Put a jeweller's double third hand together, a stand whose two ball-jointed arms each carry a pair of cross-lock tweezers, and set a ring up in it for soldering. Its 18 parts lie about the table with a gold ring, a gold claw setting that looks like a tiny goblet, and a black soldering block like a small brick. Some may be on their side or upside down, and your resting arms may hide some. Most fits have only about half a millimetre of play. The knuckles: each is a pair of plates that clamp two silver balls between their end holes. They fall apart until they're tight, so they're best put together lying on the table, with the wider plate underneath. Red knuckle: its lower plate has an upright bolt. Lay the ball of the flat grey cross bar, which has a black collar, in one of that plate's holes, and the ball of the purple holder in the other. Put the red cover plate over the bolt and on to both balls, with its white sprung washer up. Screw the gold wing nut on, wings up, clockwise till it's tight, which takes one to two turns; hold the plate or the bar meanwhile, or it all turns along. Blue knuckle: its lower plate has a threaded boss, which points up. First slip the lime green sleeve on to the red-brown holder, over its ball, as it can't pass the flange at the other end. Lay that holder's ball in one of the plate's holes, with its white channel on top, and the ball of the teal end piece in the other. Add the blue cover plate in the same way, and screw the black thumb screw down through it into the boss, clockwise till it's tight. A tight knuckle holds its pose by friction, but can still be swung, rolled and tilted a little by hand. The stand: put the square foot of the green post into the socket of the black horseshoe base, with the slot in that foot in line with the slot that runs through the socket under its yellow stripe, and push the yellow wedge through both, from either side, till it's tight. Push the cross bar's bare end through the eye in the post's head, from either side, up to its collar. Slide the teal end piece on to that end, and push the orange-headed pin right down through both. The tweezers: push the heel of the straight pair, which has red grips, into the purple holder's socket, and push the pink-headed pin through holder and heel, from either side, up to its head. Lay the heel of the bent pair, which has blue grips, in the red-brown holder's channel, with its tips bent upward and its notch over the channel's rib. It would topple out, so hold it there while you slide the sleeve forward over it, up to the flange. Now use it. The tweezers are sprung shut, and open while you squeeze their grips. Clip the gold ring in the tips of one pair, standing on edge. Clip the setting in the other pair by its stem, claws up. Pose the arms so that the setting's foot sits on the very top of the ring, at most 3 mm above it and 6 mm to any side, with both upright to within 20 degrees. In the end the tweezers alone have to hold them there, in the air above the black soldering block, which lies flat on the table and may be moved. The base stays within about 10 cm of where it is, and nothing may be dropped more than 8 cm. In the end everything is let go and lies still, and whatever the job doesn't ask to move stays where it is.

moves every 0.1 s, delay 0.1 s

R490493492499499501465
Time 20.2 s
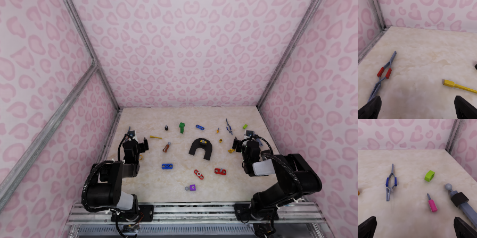C549 R600695382520533592598492482093 L434693380486537592599497516092

R479485484497498502465
R471479476496498504481
R482487480496501503500
R482501483490502503500
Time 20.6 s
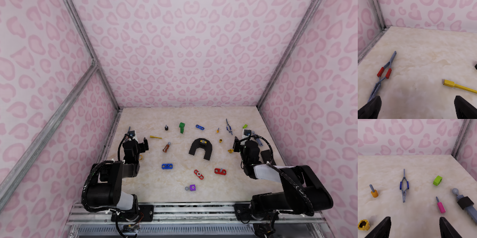C549 R592687378514530594599495487059 L434693380486537592599497516092

R477509487486502504500
R466500489486500505500
R476492494492501505500
R478493494492503504500
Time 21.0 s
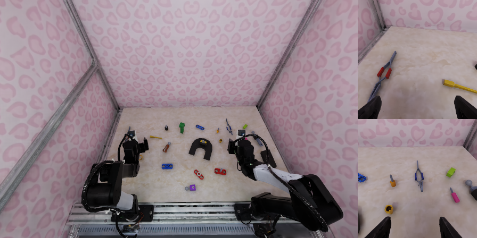C549 R581687375508541591600498492059 L434693380486537592599497516092

R475498493490503503500
R465494494489501503500
R475494497492502503500
R478499497491503501500
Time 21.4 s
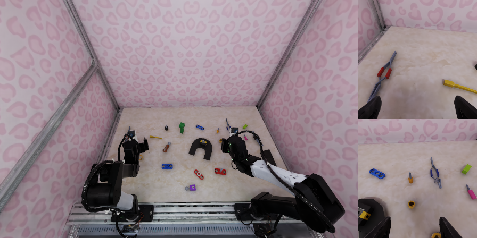C549 R570684374503548588600502496059 L434693380486537592599497516092

R475502495490503500500
R464498496490501500500
R474496497494502501500
R477499497494503500500
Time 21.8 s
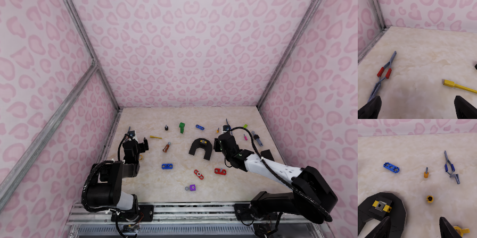C549 R559684373500556583600503498059 L434693380486537592599497516092

R475502496493503499500
R464501497492502499500
R474498498495503499500
R476502498495504498500
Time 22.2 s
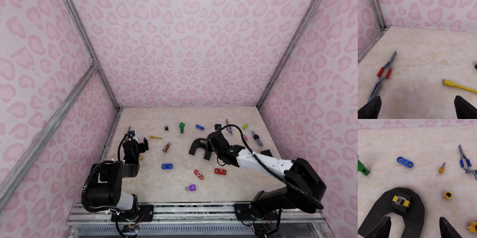C549 R547684373497562579600504500059 L434693380486537592599497516092

R475507498495504497500
R465509499495502497500
R476506499497502498500
R479508501497503498500
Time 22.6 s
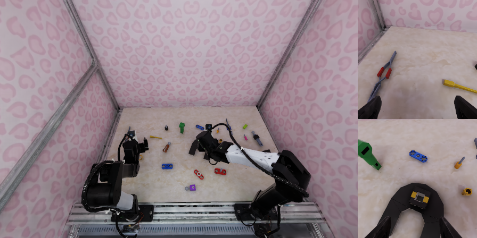C549 R536687372497566575600503502059 L434693380486537592599497516092

R477512503497503497500
R469515505497502497500
R476513502498502497500
R487512506499503498500
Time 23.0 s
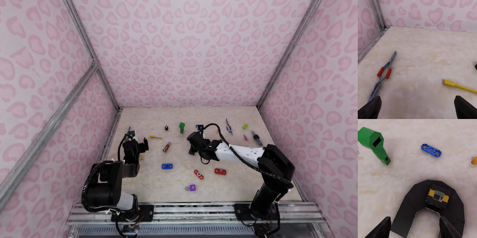C549 R527692373497570572600502502059 L434693380486537592599497516092

R495511510500503498500
R496512513501503498500
R495511513501503499500
R495507513502502499500
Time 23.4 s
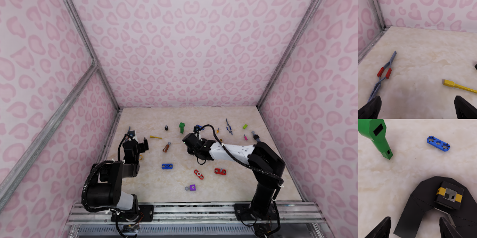C549 R524697374498572569600500502059 L434693380486537592599497516092

R495503513503502500500
R496502512503502500500
R496503511
R496503512
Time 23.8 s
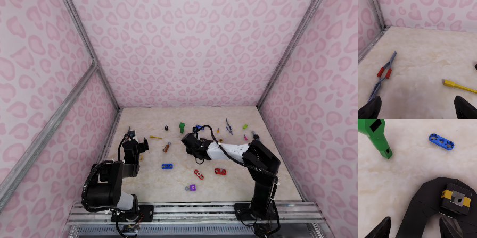C549 R522700376499572570600500502059 L434693380486537592599497516092

R497503511
R498500510
R499498508
R499497507
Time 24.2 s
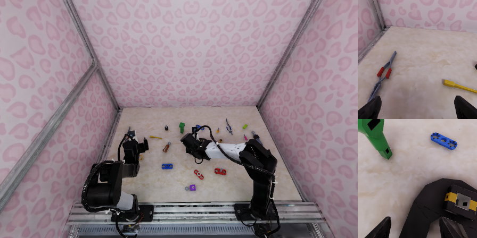C549 R522702377499572570600500501059 L434693380486537592599497516092

R500497507
R500497506
R501498505
R502499503
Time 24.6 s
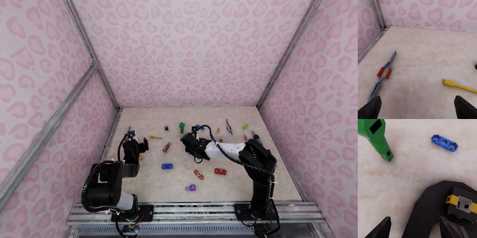C549 R521701378499571570600501501059 L434693380486537592599497516092

R502499502
R501500501
R501500501
hold
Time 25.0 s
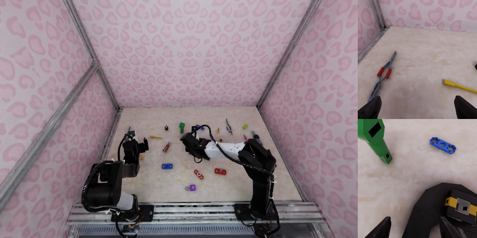C549 R522701379500570571600500500059 L434693380486537592599497516092

hold
hold
R505495491502505500500
R511490482506510499500
R519492480509515499500
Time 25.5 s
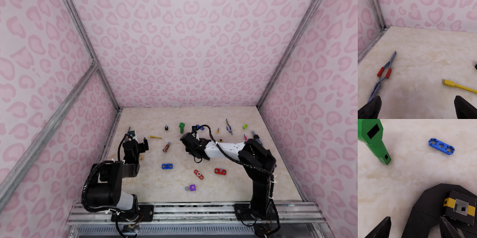C549 R522701379502569572600499498059 L434693380486537592599497516092

R524495479511518499500
R530498486513521499500
R532498493514522499500
R525498495511517500500
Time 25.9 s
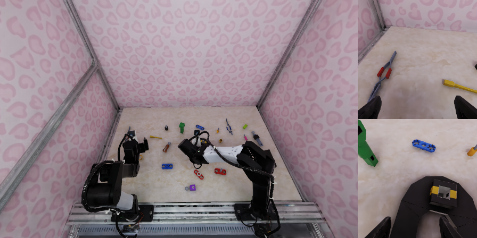C549 R527700375515561577599497483059 L434693380486537592599497516092

R522504497507513499500
R519510498505509498500
R518513498503508497500
R517513499502507497500
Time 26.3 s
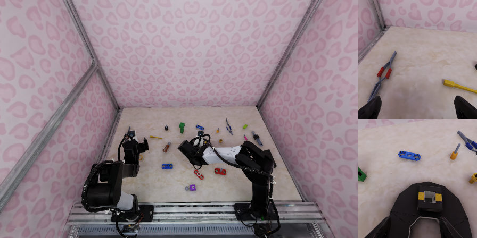C549 R531700375524554580596500471059 L434693380486537592599497516092

R515510500503506498500
R515509501503506499500
R515509501503506499500
R514510499502505499500
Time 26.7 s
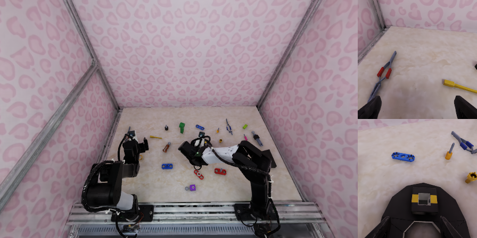C549 R533701376528552581594500467059 L434693380486537592599497516092

R512508497501504498500
R510507496500503498500
R508506496
R508506496
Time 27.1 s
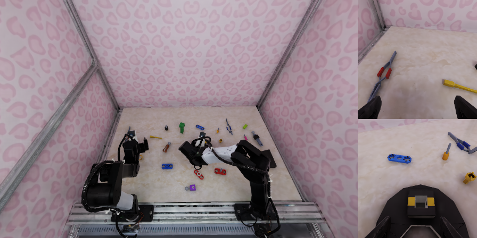C549 R535702377530551581594500465059 L434693380486537592599497516092

R507505496
R507505496
R507505496
R506505496
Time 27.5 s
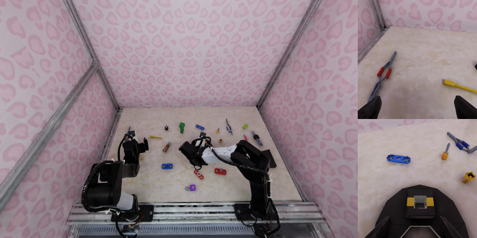C549 R535703377531550581593501464059 L434693380486537592599497516092

R505504497
R502502498
hold
hold
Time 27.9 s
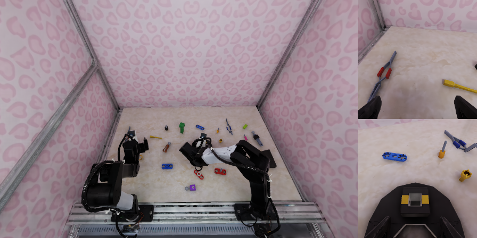C549 R536704376532550580593499463059 L434693380486537592599497516092

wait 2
R502504507
R504508513501499501500
R504510516
R502509516
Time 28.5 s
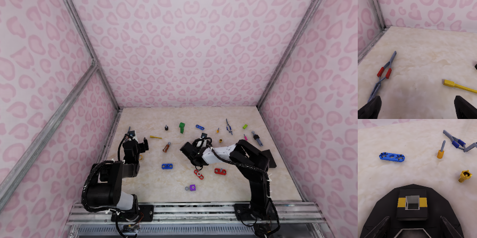C549 R539705378534550580592498462059 L434693380486537592599497516092

R497505515501497502500
R496504512500497502500
R495504511499496502500
R495505510499496502500
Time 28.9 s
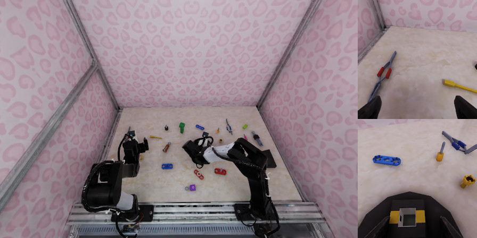C549 R541707381535549580592498461059 L434693380486537592599497516092

R494506510499496503500
R494505507499496503500
R493505505498496502500
R493504505498496502500
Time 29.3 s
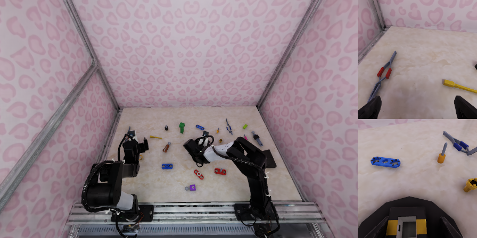C549 R541708384535548580592499461059 L434693380486537592599497516092

R493503504499497502500
R493502504499497503500
R492501504499497503500
R492501503499497503500
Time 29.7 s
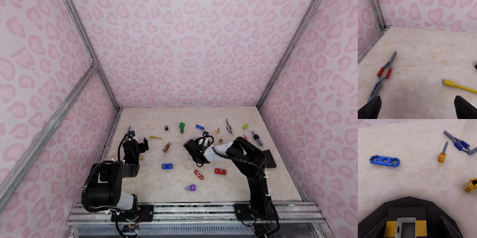C549 R542709384535549580592498461059 L434693380486537592599497516092

R492501503499497503500
R492501503499497503500
R494500503499497503500
R495500502499498502500
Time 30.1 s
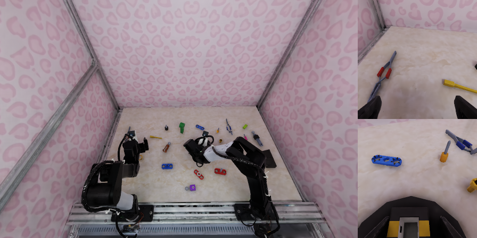C549 R541709384533549580593499462059 L434693380486537592599497516092

R497500501
R498500500
R498500500
hold
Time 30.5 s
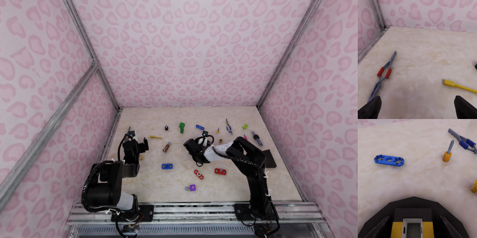C549 R540709385532550581593500463059 L434693380486537592599497516092

R499500500500499500460
R499500500500499500460
R500500500500500500460
R500500500500500500461
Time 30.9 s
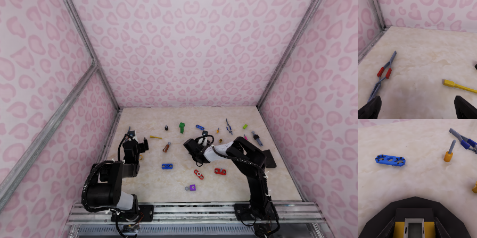C549 R540709385531550581593501464040 L434693380486537592599497516092

R500500499500500500461
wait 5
R500494500
R500489500
R493487500500496500490
R486484501500492500490
R479484502500488500490
R471484503500484500490
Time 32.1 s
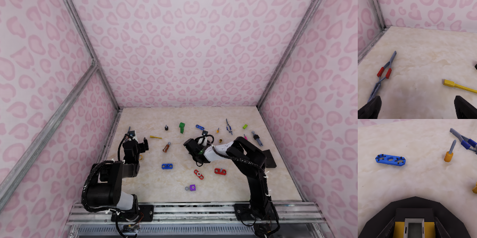C549 R540709385530551581594500465040 L434693380486537592599497516092

R464484504501480501490
R459483504502478502490
R454483503503477503490
R450483502503476504490
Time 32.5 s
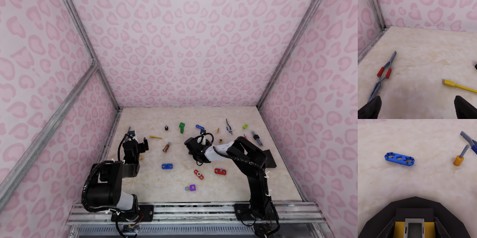C549 R537709387524551582597496474040 L434693380486537592599497516092

R454483501503479504490
R456485500503481504490
R458487500504482504490
R460487499504484504490
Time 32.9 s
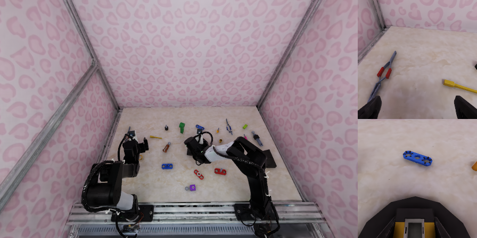C549 R532709388514553584599496486040 L434693380486537592599497516092

R464490499504486504490
R467493499504488505490
R470494498505490504490
R472497498504491505490
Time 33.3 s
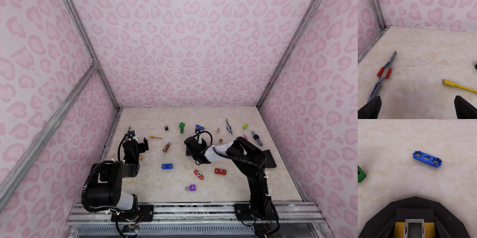C549 R529709388509553584600496492040 L434693380486537592599497516092

R473500497504492505490
R474501497504492505490
R474501497503492505490
R475501497503492504490
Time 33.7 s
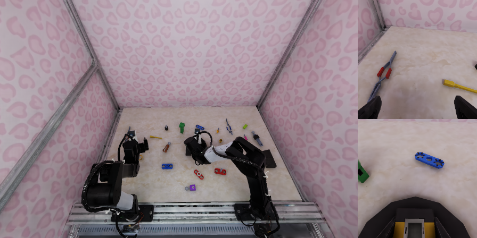C549 R528709389508552585600496493040 L434693380486537592599497516092

R475501497502492504490
R475501496502492504490
R476501496502493504490
R476501496502493504490
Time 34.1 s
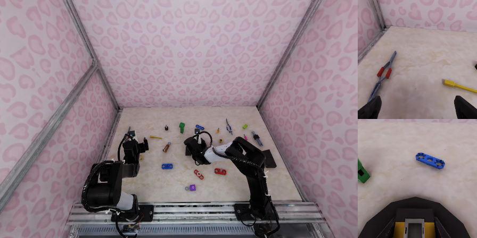C549 R528709389507551586600496493040 L434693380486537592599497516092

R476501496502493504490
R476501496502493504490
R476501496502493504490
R476501496502493504490
R476501496502493504490
R476501496502493504490
R476501496502493504490
R500500500500500500490
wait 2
R498501499
R498501499500499500514
R498501499500499500506
R497496491500499500505
R498491482
R499486474
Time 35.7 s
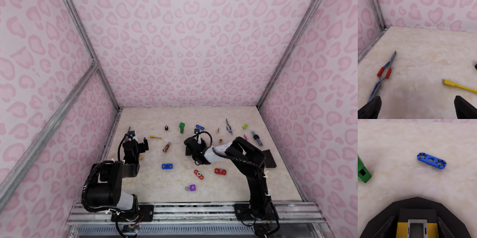C549 R527709388507551586600497494046 L434693380486537592599497516092

R498481468
R499481477
R499482489502502503500
R500485497503503504500
